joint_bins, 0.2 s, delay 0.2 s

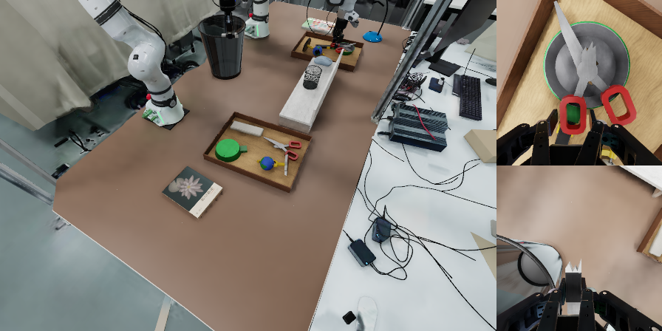R joints 27 -27 37 -136 16 113 22, 160 -127 306, 1 0 -100, 53 -85 1, 24. L joints -1 26 4 -121 -4 145 -26, 573 563 47, -2 -2 -100, 54 -84 0, 52. Camera 839 -1129 866, -29 49 -82, 87 49 -1

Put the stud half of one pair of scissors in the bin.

129 133 136 140 127 122 139 1 128 128 128 128 128 128 128 155
